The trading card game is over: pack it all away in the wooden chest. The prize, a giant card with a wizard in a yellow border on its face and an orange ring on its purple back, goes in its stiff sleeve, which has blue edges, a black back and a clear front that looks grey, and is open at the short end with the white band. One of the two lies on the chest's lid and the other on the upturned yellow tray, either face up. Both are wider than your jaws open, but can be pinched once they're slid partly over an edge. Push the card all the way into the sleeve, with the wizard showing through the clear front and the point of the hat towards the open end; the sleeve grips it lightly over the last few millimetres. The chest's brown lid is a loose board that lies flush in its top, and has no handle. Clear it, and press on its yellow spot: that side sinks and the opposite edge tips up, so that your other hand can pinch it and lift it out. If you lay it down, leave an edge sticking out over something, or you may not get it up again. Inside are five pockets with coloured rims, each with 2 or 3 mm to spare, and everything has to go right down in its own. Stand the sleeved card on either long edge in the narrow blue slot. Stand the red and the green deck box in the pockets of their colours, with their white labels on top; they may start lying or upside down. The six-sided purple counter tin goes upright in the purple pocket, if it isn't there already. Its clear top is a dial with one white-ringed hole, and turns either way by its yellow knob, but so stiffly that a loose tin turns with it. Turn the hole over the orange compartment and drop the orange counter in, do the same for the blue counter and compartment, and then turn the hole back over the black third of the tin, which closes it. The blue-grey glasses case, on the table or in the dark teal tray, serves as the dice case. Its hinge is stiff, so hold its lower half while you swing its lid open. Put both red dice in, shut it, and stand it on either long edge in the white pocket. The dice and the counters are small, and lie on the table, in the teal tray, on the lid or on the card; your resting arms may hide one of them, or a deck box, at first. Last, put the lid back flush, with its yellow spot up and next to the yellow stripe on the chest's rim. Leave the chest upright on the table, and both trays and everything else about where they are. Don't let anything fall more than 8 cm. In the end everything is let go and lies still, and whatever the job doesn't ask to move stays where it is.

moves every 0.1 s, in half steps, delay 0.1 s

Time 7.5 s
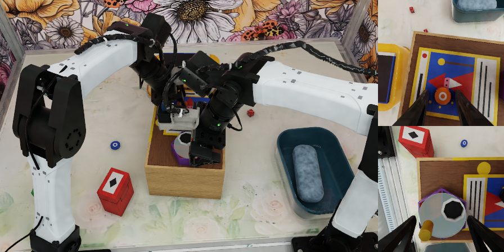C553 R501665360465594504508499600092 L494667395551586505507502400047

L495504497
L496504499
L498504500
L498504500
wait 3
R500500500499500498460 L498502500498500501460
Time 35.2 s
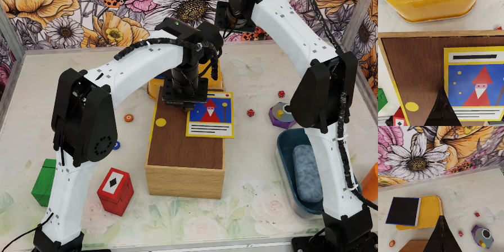C553 R528646448504573569599506488000 L497668390500599514600501491000

L516504500
L510504500
L510504500
L510504500
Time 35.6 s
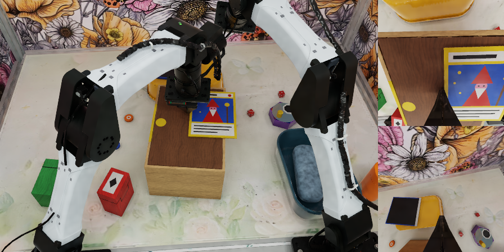C553 R528646448504573569599506488000 L498668390500599514600501491000

L510504500
L508504500
L506504500
L504504499
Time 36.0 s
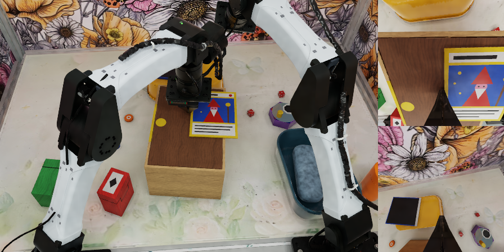C553 R528646448504573569599506488000 L498668390500599514600501492000

L504502501
L504502501
L502502500
hold
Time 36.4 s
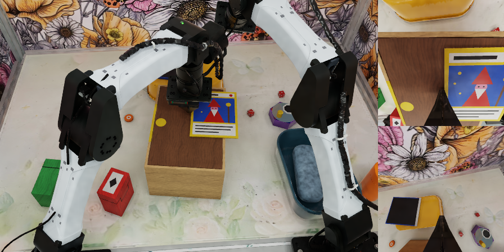C553 R528646448504573569599506488000 L498668391500599514600501493000

hold
R482494514505498522500 L495492495498500501500
R464488528510496544500 L490482489495502503500
R456486543513494571500 L499452504501508494500
R459482550513492590500 L508422516508514483500
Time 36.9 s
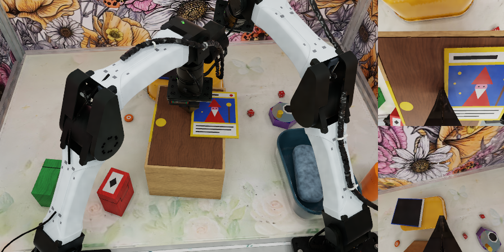C553 R524648451495572569598518488000 L499668390501599512600500492000

R469462544516490601500 L528406563528532464500
R470428536522486609500 L539406600541546450500
R473406518526480610540 L530430635554556448500
R474396506527474608540 L524432659567564447500
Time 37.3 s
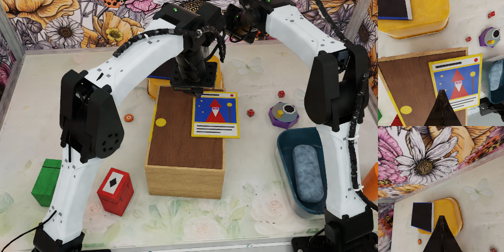C553 R526655456471567569584552484007 L505660399519596520596485478000

R483396479525464605527 L510442659576568453540
R492400459526456601500 L503436655585570457540
R503410420524448595500 L488434647593568465527
R510412395526442587500 L477432641600566471500
